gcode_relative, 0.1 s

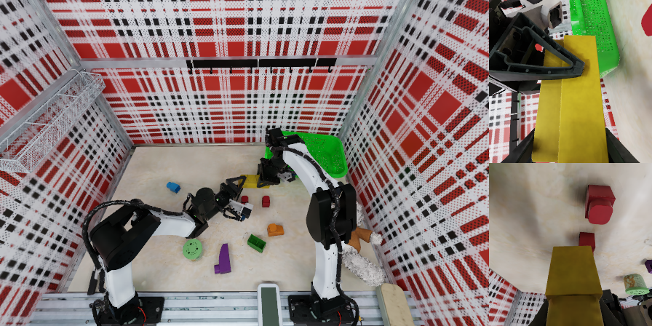R 403 -126 142, 6 41 -91, -100 -4 -8, 30. L 390 -57 151, 70 -71 -5, 9 16 -98, 57. Camera -52 -69 805, 64 0 -77, -1 -100 -1

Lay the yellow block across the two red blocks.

T1 G91 G1 X0.0 Y0.0 Z0.0 A0.0 B0.0 C0.0 S0.0
T2 G91 G1 X0.0 Y0.0 Z0.0 A0.0 B0.0 C0.0 S73.3
